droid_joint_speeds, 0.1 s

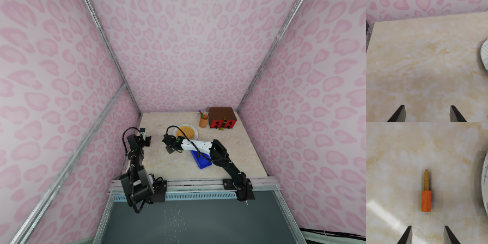R joints 65 134 113 -43 12 23, 273 184 66, 36 29 -88, 62 -78 0, 32. L joints 26 66 30 3 32 18, 334 368 151, 86 -16 -48, -17 -99 1, 42. Camera -134 87 887, 64 -1 -77, -2 -100 -1

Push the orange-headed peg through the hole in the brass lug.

[-0.02, 0.18, 0.08, 0.15, 0.04, 0.02, 0.66, 0.00, 0.00, 0.00, 0.00, 0.00, 0.00, 0.54]
